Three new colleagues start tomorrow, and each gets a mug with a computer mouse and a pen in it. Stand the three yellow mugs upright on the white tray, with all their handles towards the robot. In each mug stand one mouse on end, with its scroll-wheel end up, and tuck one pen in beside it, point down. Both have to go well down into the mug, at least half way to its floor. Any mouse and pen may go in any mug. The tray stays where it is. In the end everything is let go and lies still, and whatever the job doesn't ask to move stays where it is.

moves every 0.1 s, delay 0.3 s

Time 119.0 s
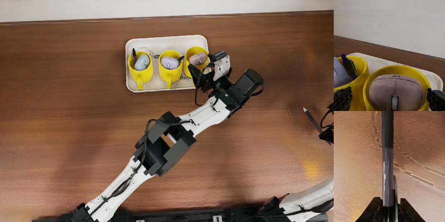C569 R624710308467593514592528529013 L530693366449514585586506551069

R470478522487522510490 L474478474496506493500
R468478523488522511490 L472479476496506493500
R479483519493517507490 L480482484497504495500
R477482519494517508490 L480483485497504495500
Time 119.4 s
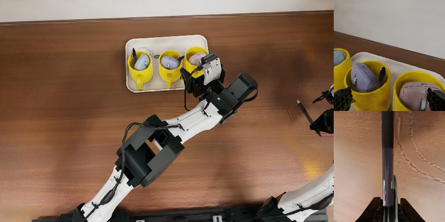C569 R614704313459591505591541506013 L522686358455522586589503546069

R472480519492517509490 L474485483496504496500
R476482518494514508490 L476488486497503498500
R474481520494515508490 L475485487498503497500
R471479520492516510490 L472487484496504498500
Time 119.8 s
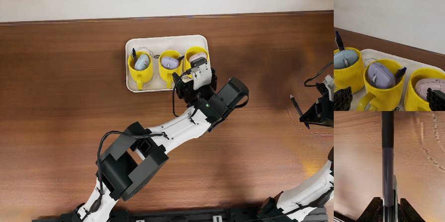C569 R605699317452588501587548487013 L516684352461528587591502541069

R474480519494514508490 L474490485496503500500
R471480520494514509490 L474488486496503499500
R469478520492516510490 L473490485495504500500
R472479519494514509490 L474492486496504501500
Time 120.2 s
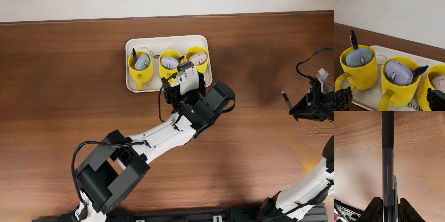C569 R596695322445583499580553471013 L508681348464533587592499538069

R470478520493515509490 L473491485496504501500
R467476520492515510490 L472493484495505501500
R469477519493514510490 L475494485495504501500
R467476521492514510490 L474494485495504501500
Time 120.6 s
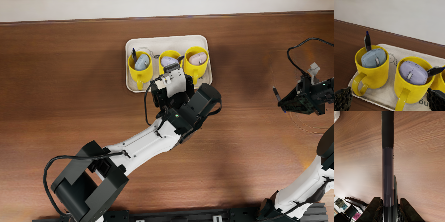C569 R587691326438579498571555456013 L500679344467537587593499536069

R466475521491515511490 L473497484495505502500
R468476520492514510490 L473498484495505502500
R467474520491515510490 L474498484495505502500
R466472522490515510490 L474498484495505502500
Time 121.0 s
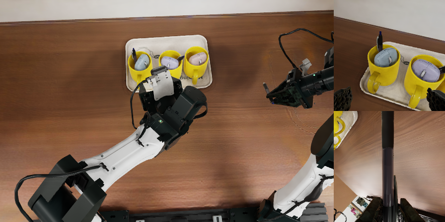C569 R576686332432573498560555443013 L492677340471541586595499532069

R467473522491514510490 L475500484495505503500
R465472522490514511490 L474500484494505503500
R465472522489514511490 L474501483494506503500
R465471523490514511490 L474502484494506502500
